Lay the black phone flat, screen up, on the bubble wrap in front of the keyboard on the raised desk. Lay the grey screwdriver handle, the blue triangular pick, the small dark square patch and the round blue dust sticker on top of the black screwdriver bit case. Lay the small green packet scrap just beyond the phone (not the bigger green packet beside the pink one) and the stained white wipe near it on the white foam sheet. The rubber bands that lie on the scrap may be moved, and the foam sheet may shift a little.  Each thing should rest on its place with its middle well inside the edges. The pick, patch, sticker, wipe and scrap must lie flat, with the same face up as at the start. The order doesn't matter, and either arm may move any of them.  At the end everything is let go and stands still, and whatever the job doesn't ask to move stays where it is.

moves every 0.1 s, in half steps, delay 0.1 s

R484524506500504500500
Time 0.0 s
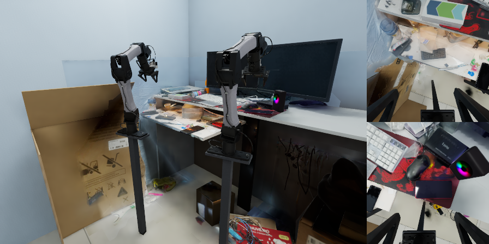C519 R593536511525587542589497454092 L437537598521588542588501453092

R468548512500508500500
R468546512500508500500
R463530516506512494500
R462518525511516491500
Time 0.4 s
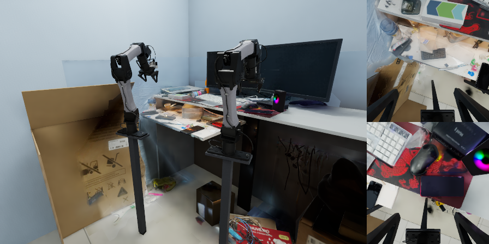C519 R588545513521590538589499455092 L437537598521588542588501453092

R446528526508516491500
R465516520507518493500
R469516520507522493500
R466518523510522492500
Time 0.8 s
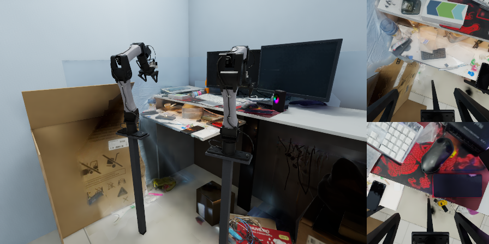C519 R577552517522590538588498452092 L437537598521588542588501453092

R449528526507520493500
R464516517509520494500
R468512519510522492500
R463518523510524492500
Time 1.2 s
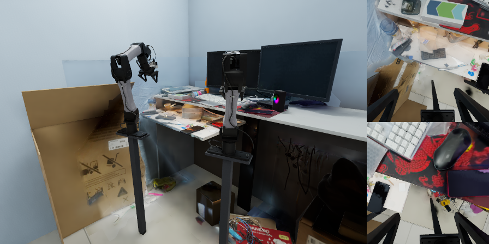C519 R568557521524590537586498449092 L437537598521588542588501453092

R448528528507522493500
R466522523506520494500
R469526525503522495500
R463530526504522493500
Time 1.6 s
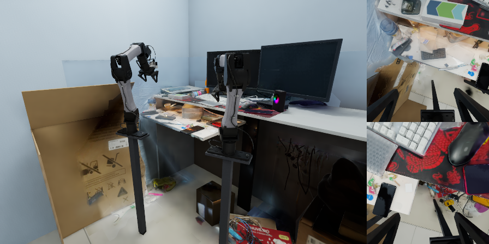C519 R558561524525589537585498447092 L437537598521588542588501453092

R448536530504520493500
R463530523503518495500
R467528524504520493500
R462530525504520493500
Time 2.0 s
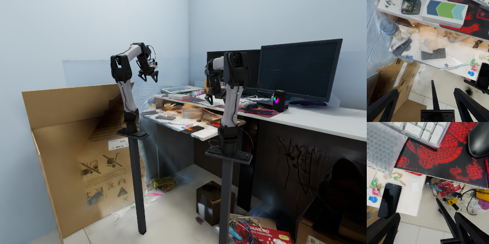C519 R549567529527589535581498442092 L437537598521588542588501453092

R447538529504518493500
R462528525504516493500
R465524527507518493500
R461522529509518494500
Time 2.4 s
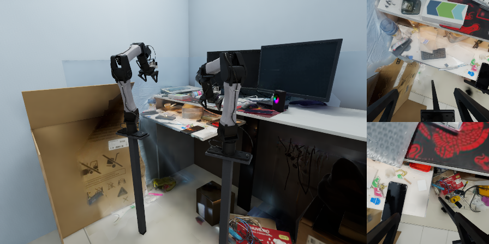C519 R540574532529590533579497439092 L437537598521588542588501453092

R445528535509516494500
R459516533509514494500
R459514535511516495500
R458516537511516495500
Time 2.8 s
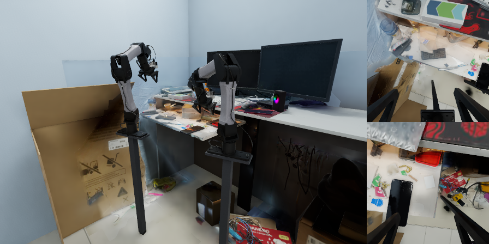C519 R530582535531590531576496435092 L437537598521588542588501453092

R446526541511516495500
R460522531509512494500
R461524529509514494500
R462526532509514494500
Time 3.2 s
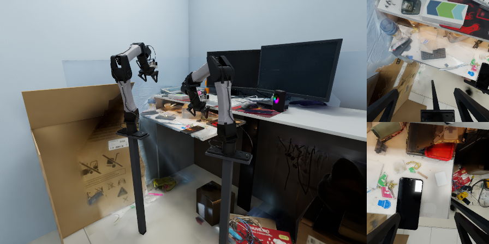C519 R522588539531590530574497433092 L437537598521588542588501453092

R451538537509514494500
R465532527507512493500
R477532520507512493500
R487528520507510493500
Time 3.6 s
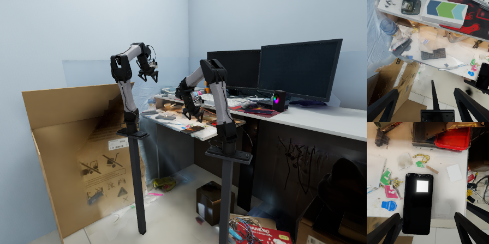C519 R514596543532590529571498429092 L437537598521588542588501453092

R487530520507510493500
R488530518507508493500
R490524515507506493500
R493516514507506493500
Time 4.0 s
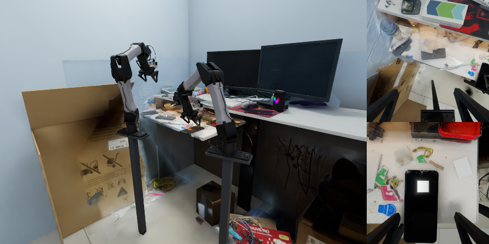C519 R511603544533590529568499426092 L437537598521588542588501453092

R497512512506504492500
R501512510504504491500
R503510509504502491500
R504512508504502491500
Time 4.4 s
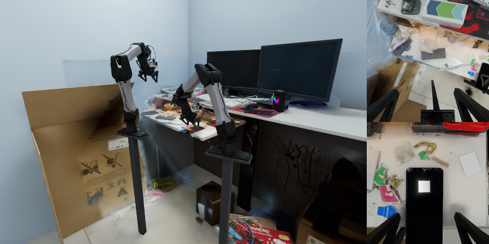C519 R510606545533590529566500425092 L437537598521588542588501453092

R506512506504502491500
R508510503502500489500
R512508501501500488500
R514506497499500487500
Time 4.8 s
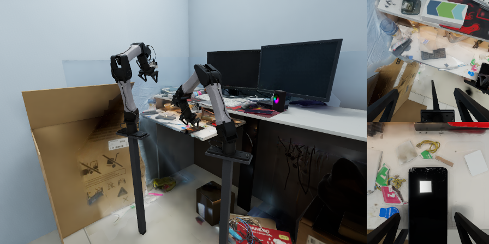C519 R509607546532590530566502425092 L437537598521588542588501453092

R513506494499500487500
R513506494499500487500
R515506496499500487500
R513504494499500487500
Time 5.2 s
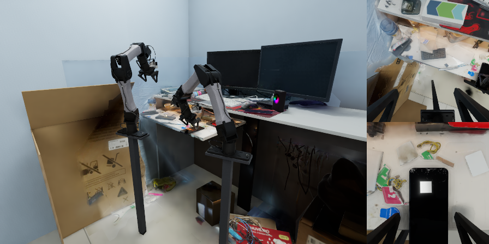C519 R509607547533589531566501425092 L437537598521588542588501453092

R512502493498500492500
R509498494497500493500
R507498493
R506500492
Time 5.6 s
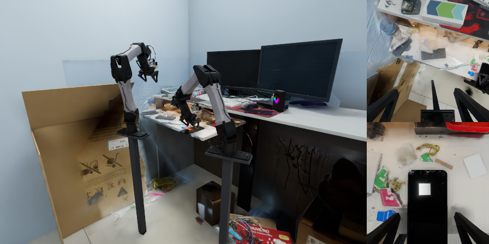C519 R510607547536588531566500425092 L437537598521588542588501453092

R503500495
R501500496
hold
hold
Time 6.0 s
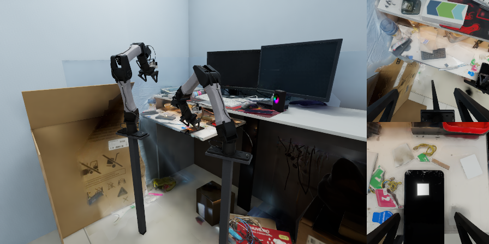C519 R511608546537588530566498425092 L437537598521588542588501453092

hold
R496498502
R498498503
R498498503
R498498503
R498498503
R498498503
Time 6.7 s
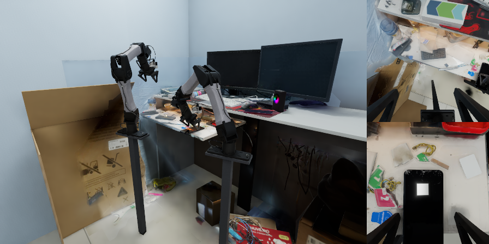C519 R511607546537588530566497425092 L437537598521588542588501453092

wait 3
R495502504
R490504508
R490510508
R494516501
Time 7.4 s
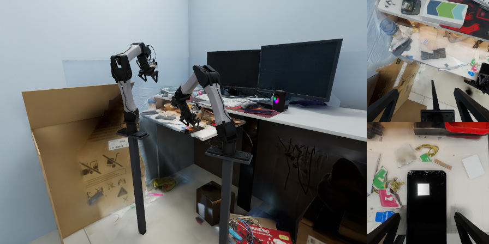C519 R510608547537588531566498425092 L437537598521588542588501453092

R498520496
R497520498
R497518498
R498522499
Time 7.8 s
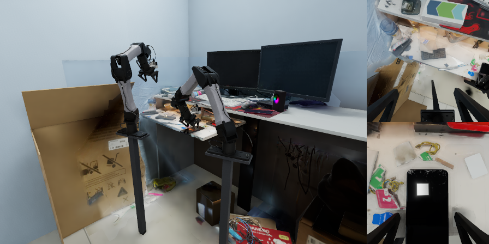C519 R510609547538588529566497425092 L437537598521588542588501453092

R497524501
R497522501
R498520496
R499518497
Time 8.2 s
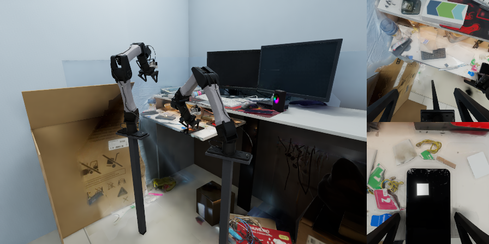C519 R510610547538588530566497425092 L437537598521588542588501453092

R501516496
R501516496
R502516494
R501512496
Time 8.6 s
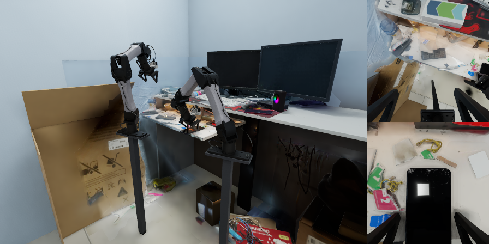C519 R510611547537588530566497425092 L437537598521588542588501453092

R498506499
R496502502
hold
hold
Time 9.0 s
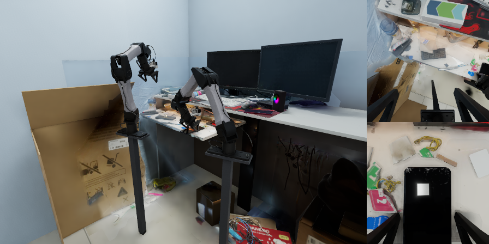C519 R510612547537588530566498425092 L437537598521588542588501453092

R498502499500500500460
R499502497500500500460
R499502497500500500460
R501502496500500500460
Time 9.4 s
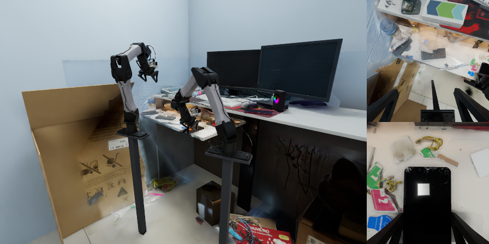C519 R510612547537588531566498425077 L437537598521588542588501453092

R502502497500500500460
R502490497
R501478496
R501460496
R502442497
R502444497
R500444500
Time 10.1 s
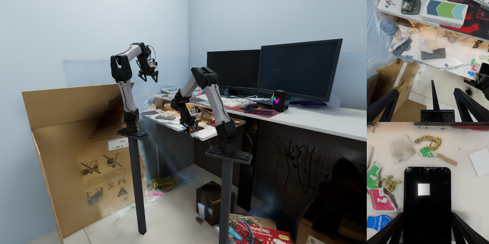C519 R510612546538588530566497425077 L437537598521588542588501453092

R497446505
R496446507
R495446511505500503490
R495446511507500504490
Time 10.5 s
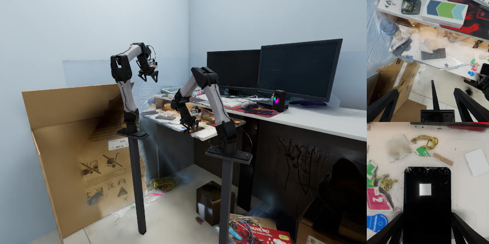C519 R510611545539588528566494425077 L437537598521588542588501453092

R495450511507500504490
R498462506505500503490
R499480504
R502496501
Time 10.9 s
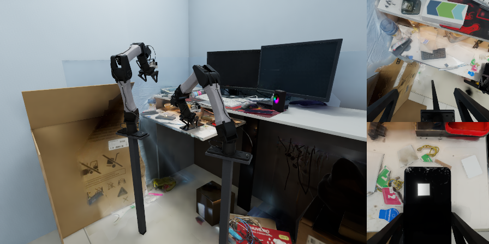C519 R509605547537588530566498425077 L437537598521588542588501453092

R503506499
R502506501
R502506501
R502506501
R502506501
R502506501
R500504500
R500506500
R500504500
R502504501
R500504500
R500504500
R500504500
R500504500
R500504500
R501466503500484500490
R501428503500468500490
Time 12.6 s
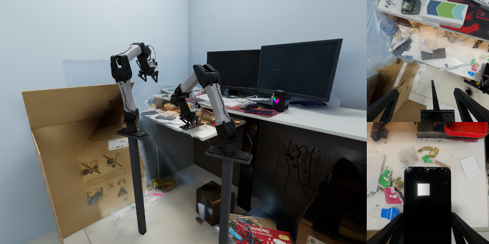C519 R509604547537588530567498426077 L437537598521588542588501453092

R503392507500454500490
R504362508502448504490
R515354513502444501490
R521360519500444500490
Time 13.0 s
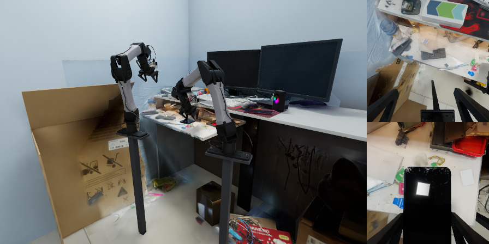C519 R510589548528588538582499442077 L437537598521588542588501453092

R525368527498442499490
R528376531497440498490
R533388537498438499490
R537396542500436500490
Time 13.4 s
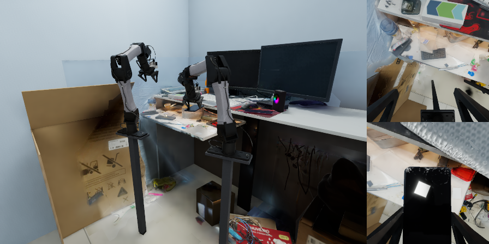C519 R515574553521588542592497461077 L437537598521588542588501453092

R540414544501434503490
R539424550502434504490
R535442555504432505490
R532458560505432503490
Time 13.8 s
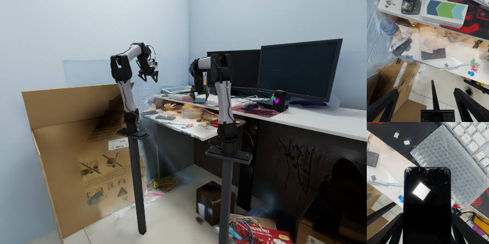C519 R525564560510589544599496485077 L437537598521588542588501453092

R530482563504430505490
R528504567502430504490
R523518566501430506490
R518516563504430508490
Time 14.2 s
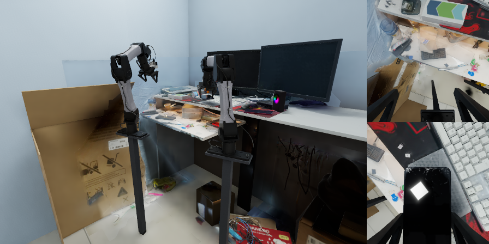C519 R537563570498590543599496514077 L437537598521588542588501453092

R499504548507446507490
R495500543509448508490
R494500537509450508490
R495500540509452511490
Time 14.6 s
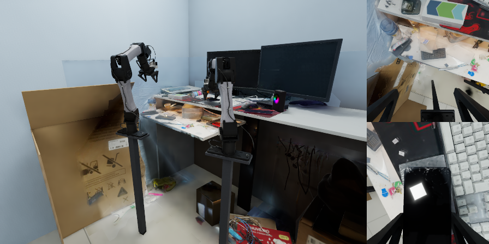C519 R541566575488591540593496536077 L437537598521588542588501453092

R494510530508466510490
R489514519508476510490
R480512515508484510490
R478516514507486512490
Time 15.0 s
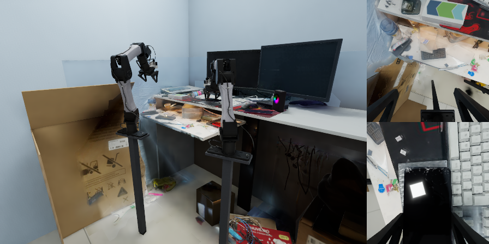C519 R543568577484591538589497545077 L437537598521588542588501453092

R479512520509490511490
R479510524512490511490
R481510525514492512490
R482506524512492511490
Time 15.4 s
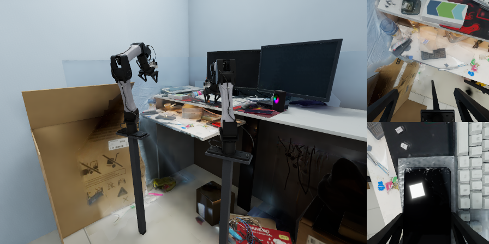C519 R542572577483591537588498547077 L437537598521588542588501453092

R483504518511494509490
R485502512509494508490
R485502512507494507490
R486500510506494509490
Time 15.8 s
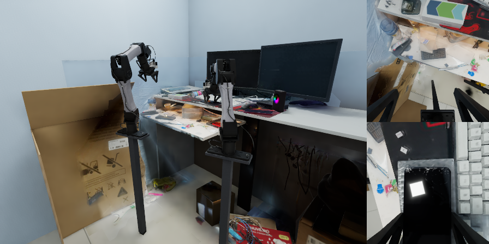C519 R542572578482590539588497547077 L437537598521588542588501453092

R486500510506494509490
R487500508504494508490
R488498504504496505490
R490498501
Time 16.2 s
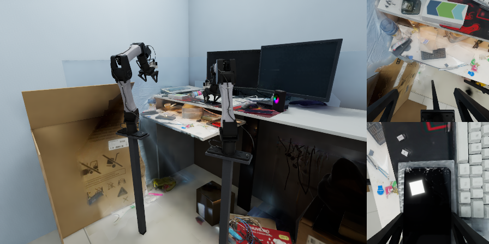C519 R541573579480589540587498548077 L437537598521588542588501453092

R493498500
R498496499
R498496499
R498496499
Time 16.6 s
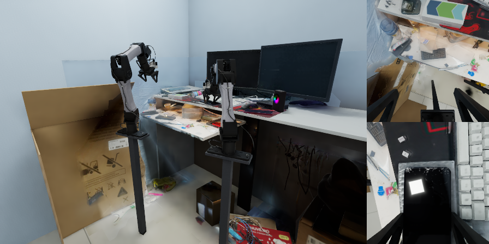C519 R541573579479589541587499549077 L437537598521588542588501453092

R498496499
hold
R498496499
hold
hold
R501496498
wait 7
R501498498500500500514
R500498500500500500512
R500498500500500500511
R503498499
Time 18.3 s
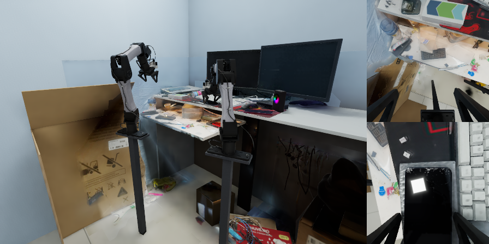C519 R541573579478589540587500549088 L437537598521588542588501453092

hold
hold
R503478499
R501458498
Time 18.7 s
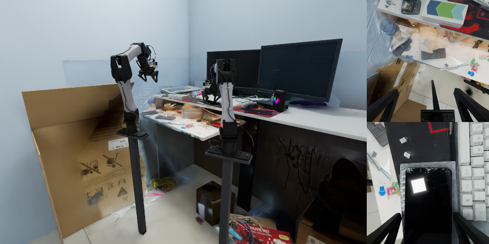C519 R541573579478589540587500549088 L437537598521588542588501453092

R493454496496492495500
R487466491491484489500
R466506472481478482460
R447552457471474478460
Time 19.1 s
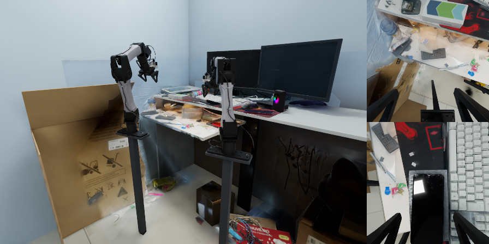C519 R540559579477587544585496552079 L437537598521588542588501453092

R437590446466474475460
R442600447469478474460
R460596456473484475460
R466584461481486475480
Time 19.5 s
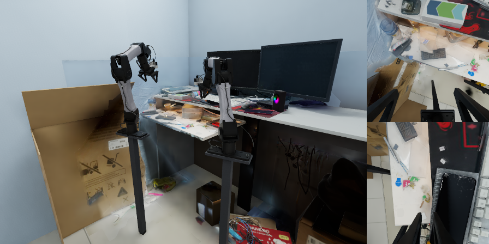C519 R526567569478593528575498566000 L437537598521588542588501453092

R465572467490488476500
R463570468491488477500
R460566478496486478500
R463564487503486478500
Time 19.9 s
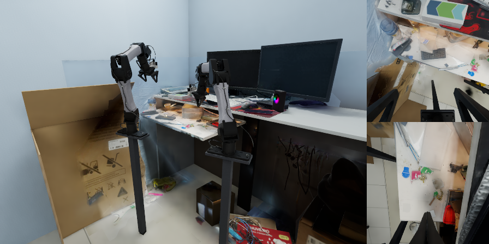C519 R518578562484597517568499573000 L437537598521588542588501453092

R470564492503488478500
R478576497501486477500
R483582508502484475500
R494580513503486478500
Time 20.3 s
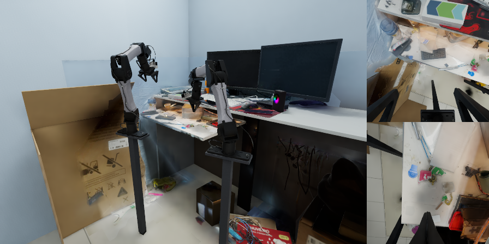C519 R512585558488598515562495578000 L437537598521588542588501453092

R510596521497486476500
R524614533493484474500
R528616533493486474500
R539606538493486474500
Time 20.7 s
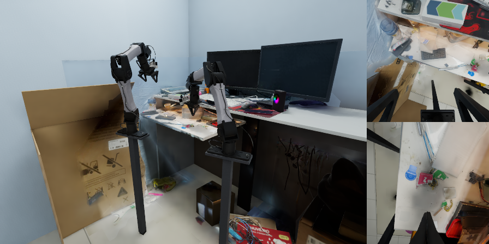C519 R511595560494599514554492584000 L437537598521588542588501453092

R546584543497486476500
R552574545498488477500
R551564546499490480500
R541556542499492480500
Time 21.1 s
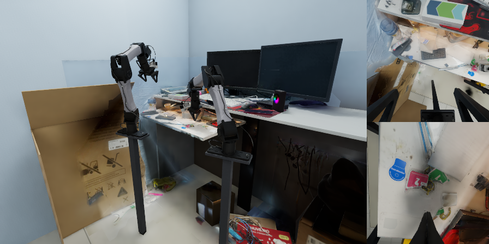C519 R516602564500599512548490587000 L437537598521588542588501453092

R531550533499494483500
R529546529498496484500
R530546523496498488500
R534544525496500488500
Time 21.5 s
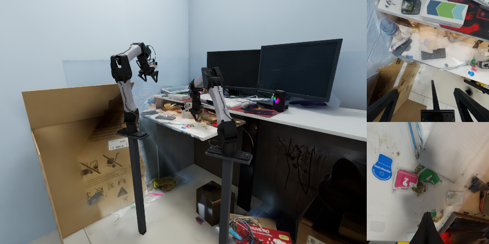C519 R518603567501599513545488588000 L437537598521588542588501453092

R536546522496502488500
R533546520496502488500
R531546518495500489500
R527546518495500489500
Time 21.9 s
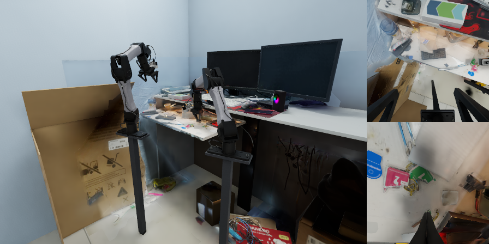C519 R520604569501599514545487588000 L437537598521588542588501453092

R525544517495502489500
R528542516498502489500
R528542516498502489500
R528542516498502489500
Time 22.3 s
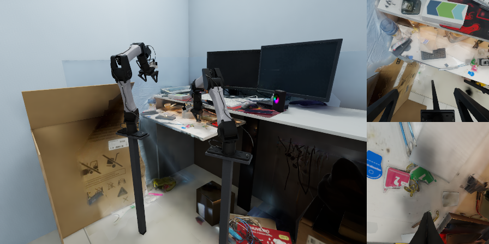C519 R520604569501599513544488589000 L437537598521588542588501453092

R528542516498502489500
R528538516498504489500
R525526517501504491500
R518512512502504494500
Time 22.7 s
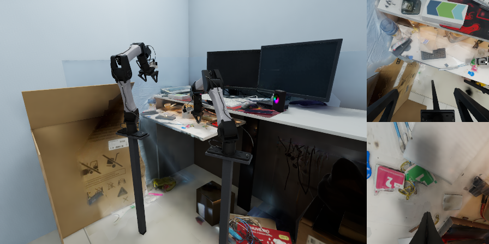C519 R524609571505599511545488588000 L437537598521588542588501453092

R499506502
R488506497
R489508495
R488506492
